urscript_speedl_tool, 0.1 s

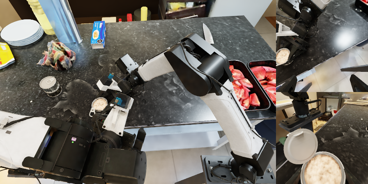R -149 537 305, -79 28 -54, -55 4 83, 64. L -39 422 173, 29 65 70, 92 1 -39, 94. Camera 562, -1 83 56, 100 1 0

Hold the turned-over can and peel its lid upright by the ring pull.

speedl(in_tool([0.005, 0.028, 0.034, 0.08, 0.02, -0.01]), a=5) # right
rq_move(193) # right
speedl(in_tool([0.002, 0.000, 0.005, 0.00, 0.00, 0.00]), a=5) # left
rq_move(0) # left
